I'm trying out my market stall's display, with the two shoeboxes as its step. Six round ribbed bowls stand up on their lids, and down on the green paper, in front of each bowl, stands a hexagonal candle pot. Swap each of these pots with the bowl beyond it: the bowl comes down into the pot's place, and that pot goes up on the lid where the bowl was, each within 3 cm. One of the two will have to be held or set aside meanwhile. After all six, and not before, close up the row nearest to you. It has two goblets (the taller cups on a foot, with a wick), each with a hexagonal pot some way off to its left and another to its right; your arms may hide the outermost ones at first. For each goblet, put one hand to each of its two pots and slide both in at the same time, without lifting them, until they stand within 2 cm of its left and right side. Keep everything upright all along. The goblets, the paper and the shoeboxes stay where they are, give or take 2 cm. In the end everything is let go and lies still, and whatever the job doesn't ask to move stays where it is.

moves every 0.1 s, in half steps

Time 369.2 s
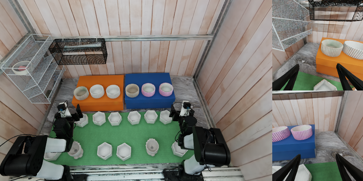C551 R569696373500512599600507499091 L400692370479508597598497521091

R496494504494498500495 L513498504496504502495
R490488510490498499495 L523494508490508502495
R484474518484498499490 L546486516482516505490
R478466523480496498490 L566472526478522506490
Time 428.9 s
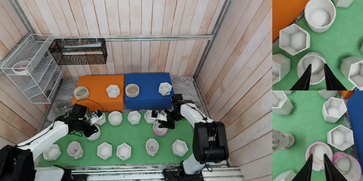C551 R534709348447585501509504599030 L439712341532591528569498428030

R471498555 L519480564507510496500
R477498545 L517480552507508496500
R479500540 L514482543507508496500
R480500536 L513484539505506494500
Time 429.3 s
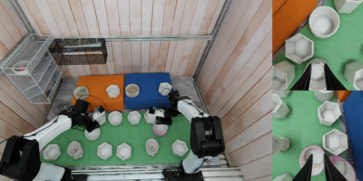C551 R532709352447585501510505599030 L440712347532591528567499426030

R481502535 L512484536505506494500
R484502534 L512484536505506494500
R484502534 L511484535505506494500
R483502536 L511484535505506494500
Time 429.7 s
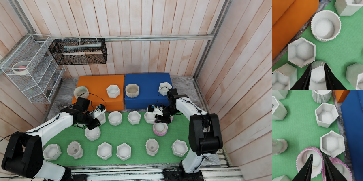C551 R530709355447585501510505599030 L441712350533591527567499425030

R481502532 L510486534505506494500
R485504527 L509486528505504494500
R489504520 L509486522504504496500
R491504519 L508484518504504496500
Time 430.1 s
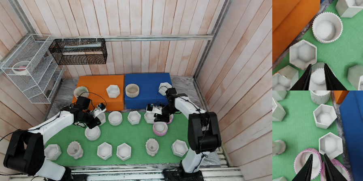C551 R529709357447585501510505599030 L441712352533590528566499425030

R492502517 L508484518504504496500
R492502517 L508488515503504494500
R493502516 L507488512503504494500
R498502511 L506490511
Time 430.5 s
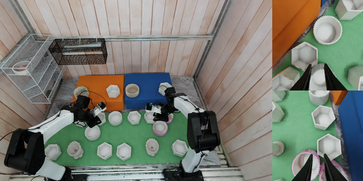C551 R528709358447585502510504599030 L442711354534590528565499424030

R500502506 L504494507
R503502503 L503498503
hold
hold
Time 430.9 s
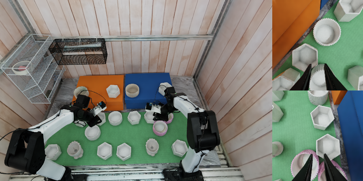C551 R528709359447585502510504599030 L442710354536589528565498424030

hold
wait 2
R494510497 L502510504
R487518496 L504520507
R479534494501498499500 L510536512
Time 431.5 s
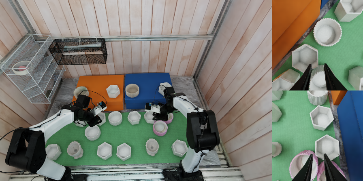C551 R527710360448585503510502599030 L443711355536589528565498424030

R474552490 L513548515
R474558490 L517552514
R477554495 L517552508
R483540501 L516542504
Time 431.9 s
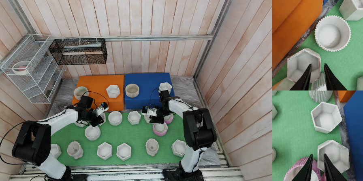C551 R522717358448586501508503600030 L444718358536589528564498423030

R487532502 L514534502
R493522499 L508524500
R498516496 L504518496
R501512493497502500495 L501516490497496503495
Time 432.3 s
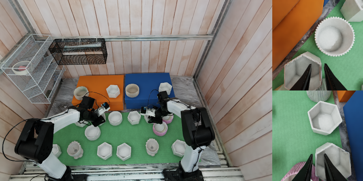C551 R521719360448585503509502600029 L446720360537588529564499423029

R502512489497502500495 L500516489497496503495
R502512489496502499490 L498516487496496504490
R502512489496502499490 L498516487496498504490
R501508490497500500490 L497514489496498504490
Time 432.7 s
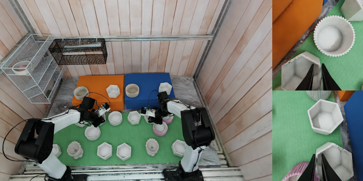C551 R521720359448586503510502599016 L446721359536589529564499423016

R501506493497500500491 L498510493497498503491
R500502494499500501493 L498506496499498501493
R499500499500500500495 L499502499499498501495
R499500499500500500495 L499502501500500500495
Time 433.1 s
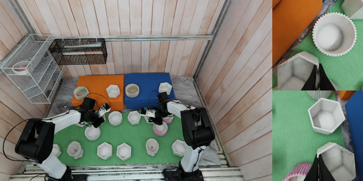C551 R521721359448586503510503599004 L446721358536589529565498424005

L497502500500500500495
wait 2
R500490497500500500505 L499490499500500500505
R500478497 L500480497
R500462497 L501464499
R500446497 L500448500
R500432500 L500432500
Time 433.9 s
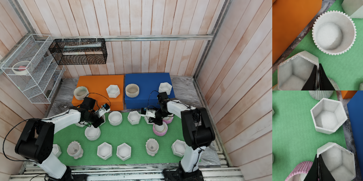C551 R521719357449586500510506599004 L445720358534590526565497424004

R499420507 L502418504
R499416513509500503500 L503414506506502497500
R499418513509500503500 L505412510508502497500
R499436510507500501500 L505428510508502497500
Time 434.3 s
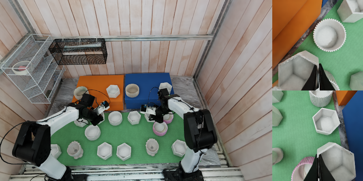C551 R521711357449586500510506599004 L445713358534591525565497424004

R499452510507500501500 L504444507508502497500
R499464507507500501500 L504456507508500497500
R498466511509498503500 L505458510508502497500
R498464514510498504500 L505456513510502495500
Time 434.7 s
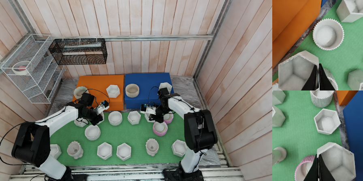C551 R521710356450586498510508599004 L445712357533591524566496425004

R498464517513498504500 L506456514513502495500
R498468517513500504500 L506458514513502495500
R499478510509500503500 L506470511508502497500
R499490507 L504488507
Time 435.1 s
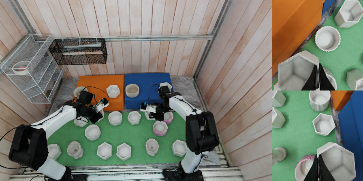C551 R521706358449586502510504599004 L446707359535589529565499424004

R499498504
L500508497
L500508497
L500506497
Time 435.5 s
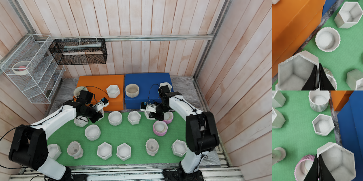C551 R521706358449586503510503599004 L446706359535589529565499424004

L501506496
L501506496
L501506499
L500506497
L500506497
L500506497
R500490500 L500492497
R500478500 L500478497
R500452500 L500446500
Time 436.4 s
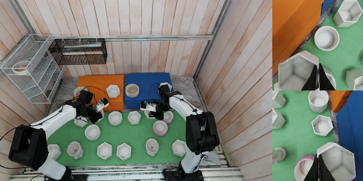C551 R521704359448586503510503599004 L446706358535590527565498424004

R501434496 L502412504
R501412493 L502384510
R502400486 L499376507
R501412493494506500500 L494396521500498500500
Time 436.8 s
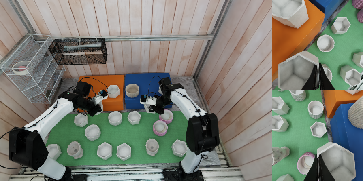C551 R520690362448585505511500599004 L447689362536588530565500424004

R499432501493510499500 L490422537497496500500
R501464496490510499500 L490466529493496502500
R498488511490516499500 L483488542489494503500
R494510527489522498500 L483488550490494502500
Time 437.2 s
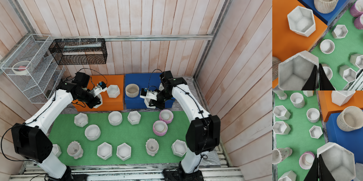C551 R520682364447584508515500599004 L446682369535589529566499425004

R490514546489526498500 L484472576496492502500
R491512538493520496500 L488476554500494500500
R488510554496526496500 L487478551500494500500
R487508570497532497500 L486480553497494500500
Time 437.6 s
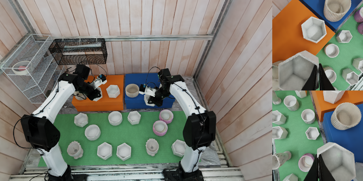C551 R519682370448585509524504597004 L445679378534589530568499427004

R485508577498534496500 L486478564499494501500
R486512585500538497500 L485490563499494501500
R486512588498540496500 L483502553496494502500
R487510584500538497500 L486506544496494502500
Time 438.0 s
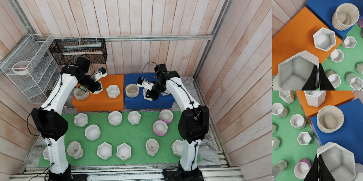C551 R516682383451585518540504591004 L445676391534588532570499428004

R487512584500536497500 L485530533496494502500
R490516578500536497500 L486550520496496502500
R492522567500532497500 L489560512
R493532554500526497500 L491560513
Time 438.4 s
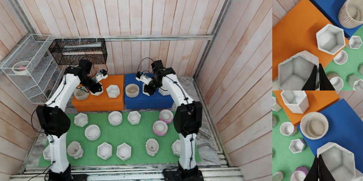C551 R514684394454585525553504585004 L444685393533591527570496429004

R497536535500518497500 L493540516506498500500
R497534530501514496500 L494518519511498497500
R498528523503510497500 L494498519514498497500
R498528517503508497500 L492500512510496498500
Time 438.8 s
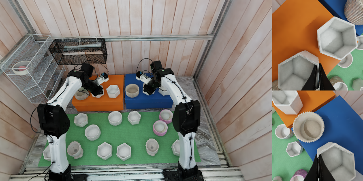C551 R514686397455585527557504582004 L444691394533590528570497429004

R499530513500506497500 L490500507506496500500
R499528510500506497500 L492498506
R499522510 L490498505
R499524507 L490498505
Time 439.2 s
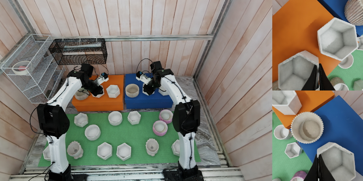C551 R514687397455585528558504581004 L444691395533590529570497429004

R499522507498504496527 L492498503503496500526
R500522506498504496527 L492498503503496500526
R499518504498502496516 L490496502503496500516
R501520501 L492492500
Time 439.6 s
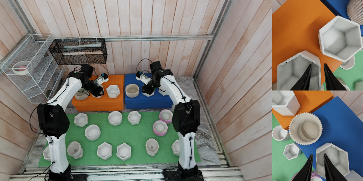C551 R513688398456585529559503581030 L443692395533590530571497429029

R501518499 L494488500
R503514497 L499488499
R507494493 L496476493
R512478487 L490468488
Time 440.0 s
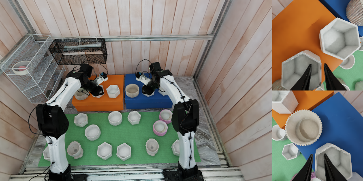C551 R514690398457586528559503581030 L443691395533589531571498430029

R525454477 L481450477
R537428466 L472432466
R544420448504492501500 L474438446
R550414432509486503500 L482454426
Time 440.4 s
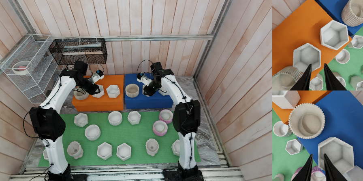C551 R516689395459588524559506580030 L439683392533589533573499431029

R550438418510480504500 L493492411496504502500
R541472410506476505500 L499524414494506503500
R533498413504474504500 L502542428496506502500
R527510424507472507500 L505548436
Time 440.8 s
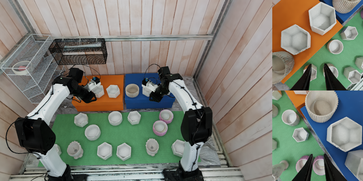C551 R524687381458588520553506585030 L437682376532590531573497432029

R526508431512472508500 L505546439
R526504434513472509500 L508542439506504500500
R517490456514478508500 L509528462506504500500
R514492456514478508500 L507530463506502500500
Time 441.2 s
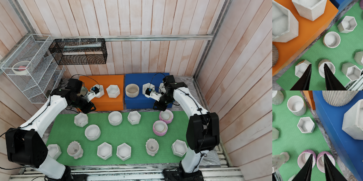C551 R529694369455588514543507590030 L436689363533589530572497431029

R515500449513476509500 L506536459
R523512434510476510500 L505550436
R518500448512480508500 L506536453
R517500450512478508500 L504534457
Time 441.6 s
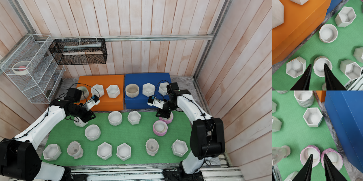C551 R532699359454588510535507594030 L436695353533589531572497430029

R517502447513476509500 L504538455
R522514433510476510500 L502552436
R517506447509480508500 L503538450
R513504451509480508500 L501536458
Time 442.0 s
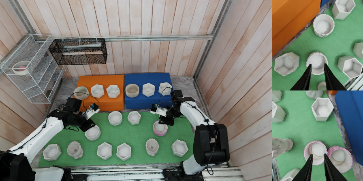C551 R536705350452588507526506596030 L436701343534589531571498430029

R511502456510480510500 L502534460
R514508447507480510500 L501540455
R511504453506482508500 L501534458
R506496464509484508500 L502526472
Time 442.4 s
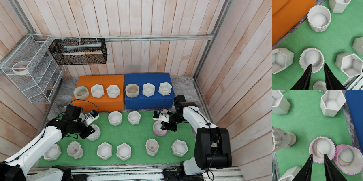C551 R539709343452587504519506598030 L436706336534588532571498430029

R503492473509486508500 L502524477
R503490476506490508500 L501522482
R502490480506492508500 L501522482
R501490479506492508500 L499520483
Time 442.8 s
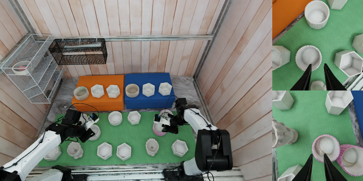C551 R540711340451587503515505599030 L436708332534588533572498430029

R501490479503492508500 L501520484
R501490479503492508500 L501520484
R501490479503494508500 L501520484
R499488480503496508500 L501516487
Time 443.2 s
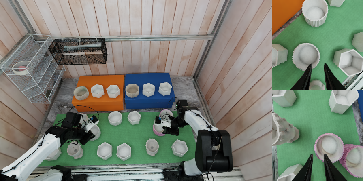C551 R541713338451587502512504599030 L436709330534588533572498430029

R497484486503496508500 L500512492
R496480493503498508500 L500510497
R496482493503498508500 L500512497
R496482493503498508500 L500512497
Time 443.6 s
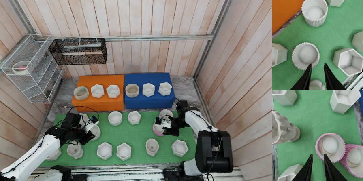C551 R541712338451587502511504599030 L436709330534588533572499430029

R496482493503498508500 L500512497
R494484492502498507500 L500512497
R495490490 L500512497
R497494492 L500508497
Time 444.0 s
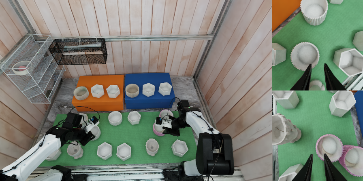C551 R541710337448586503510502599030 L436711329533589532572499430029

R500498494
hold
hold
hold
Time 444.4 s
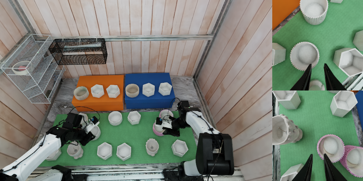C551 R540710336448585502510503599030 L436711329533589532572499430029

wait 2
R496508504 L504508504
R490518505 L509518508
R482534505 L515534517
R475548506 L518542522
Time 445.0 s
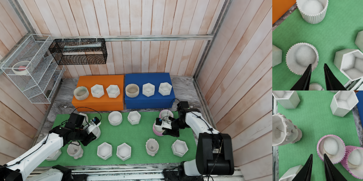C551 R539712336448585503510503599030 L438715330532590530571497430029

R471552508 L518542525
R472550512 L518534528506498500500
R478540515 L515522528507498498500
R482534516 L512516525507498498500
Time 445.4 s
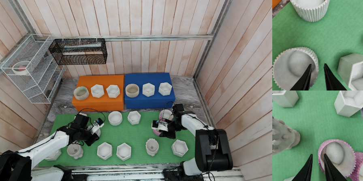C551 R536718336448585502509503599030 L440722332532590529571497430029

R488524513 L506508520507498498500
R492518509 L505502513
R495514506499504499495 L502498507504500498495
R496512502499502499495 L502498504503500500495
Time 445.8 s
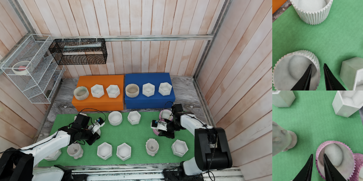C551 R535719338447585504511502599027 L441722334532589531571499430026

R496514499497502497490 L499500501501500499490
R496514499497500497490 L499500501500500500490
R497512500497500497490 L500500500500500500490
R501508501499502499491 L501498499500500500492
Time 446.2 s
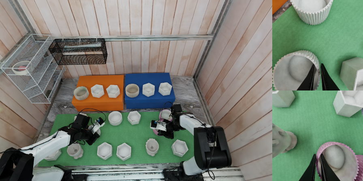C551 R534721338447585503511503599012 L441722334532589532571499430012

R501504501500502497493 L500498500500500500493
R503502500501500499495 L500500500500500500495
R503502500501500499495 L500500500500500500495
R503502500501500499495 L500500500500500500495
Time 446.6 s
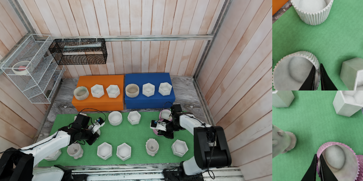C551 R534721338447585503511504599010 L441722334532589532571499430010

R503502500501500499505 L500500500500500500495
R503490500 L500488500500500500505
R503480500 L500478500
R503464500 L500462500
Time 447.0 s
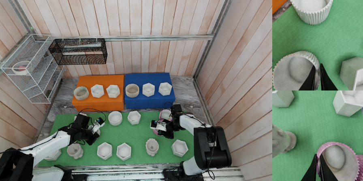C551 R534721338448585503511503599010 L441722334532589531571499430010

R501448501 L500446503
R499432504 L503432508
R496424510 L505426513506500497500
R495426506 L503430508
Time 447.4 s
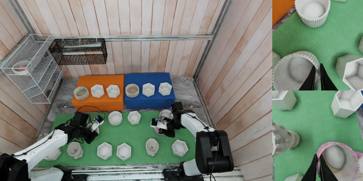C551 R535714338449586503512503599010 L441715333532590530572498430010

R494430503 L503434506
R494446500 L503450503
R494460500 L503464506
R494472500 L503474506
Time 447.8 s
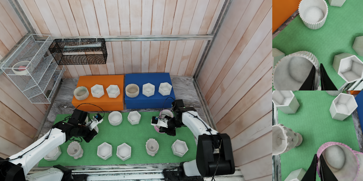C551 R535710337450586502512505599010 L440711333531590529572498430010

R494474503 L505476510
R493474507 L507474512507502498500
R493472507504498504500 L508474515508502497500
R493476507504498504500 L506476514508500497500
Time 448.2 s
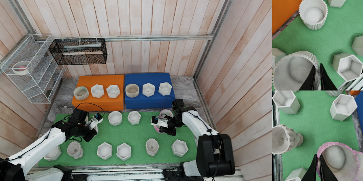C551 R535708337450586502512504599010 L440709333531590530572498430010

R495482506 L503484508506500497500
R494492500 L502492504
R496496499 L502496504
R494496500
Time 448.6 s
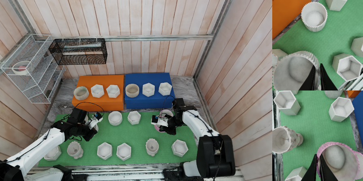C551 R535707337449586503512504599010 L441708334532589531572499430010

R496496502
R497498503
hold
hold
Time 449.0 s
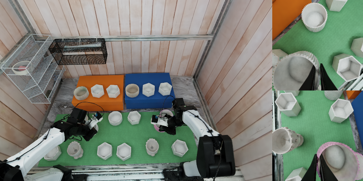C551 R535707337448585503512504599010 L441708334532589531572499430010

hold
hold
R496490507501504499500 L503492508500502500500
R491478513501506499500 L505482518
R480458530501514499500 L508464535500506500500
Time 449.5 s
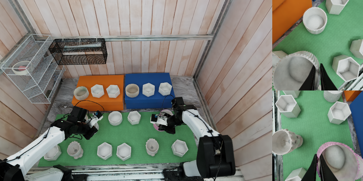C551 R533704339448585504512503599010 L442705336533589532571499430010

R472444542500524500500 L510452545499510501500
R459432561499536499500 L512438560497514503500
R454428572494546497500 L511428568494516503500
R454434581491552495500 L509434566494516503500
